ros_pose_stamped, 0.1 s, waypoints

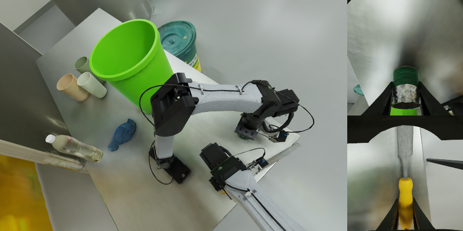R 108 61 14, 9 -2 -100, -31 -95 -1, 26. L 283 140 33, -5 17 -98, -98 -21 1, 48. Camera 52 1 707, 14 53 -84, 65 -69 -32
right_pose: {position: {x: 0.1082, y: 0.0615, z: 0.0136}, orientation: {x: 0.987, y: -0.157, z: 0.045, w: 0.001}}
right_gripper: {position: 0.0263}
left_pose: {position: {x: 0.2826, y: 0.1401, z: 0.0326}, orientation: {x: -0.775, y: 0.626, z: 0.071, w: 0.051}}
left_gripper: {position: 0.0481}

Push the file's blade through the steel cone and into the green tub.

right_pose: {position: {x: 0.1154, y: 0.0683, z: 0.0336}, orientation: {x: 0.987, y: -0.155, z: 0.045, w: 0.013}}
right_gripper: {position: 0.0000}
left_pose: {position: {x: 0.2897, y: 0.1399, z: 0.0526}, orientation: {x: -0.778, y: 0.623, z: 0.069, w: 0.051}}
left_gripper: {position: 0.0053}
